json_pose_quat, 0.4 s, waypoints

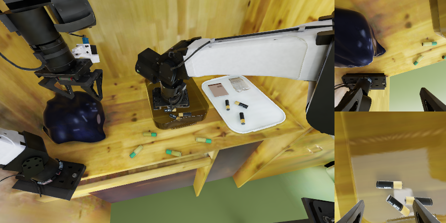R 278 73 59, 39 14 -91, 23 -97 -5, 71. L 159 279 201, -1 0 -100, -1 -100 0, 85. Camera -77 -5 439, 64 17 -75, 17 -98 -7
{"right": {"position": [0.278, 0.073, 0.059], "rotation": [0.048, -0.971, -0.110, -0.205], "gripper": 0.071}, "left": {"position": [0.159, 0.279, 0.201], "rotation": [0.001, 1.000, -0.003, -0.003], "gripper": 0.085}}

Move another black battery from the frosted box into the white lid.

{"right": {"position": [0.292, 0.081, 0.020], "rotation": [0.048, -0.972, -0.106, -0.202], "gripper": 0.072}, "left": {"position": [0.159, 0.280, 0.201]}}
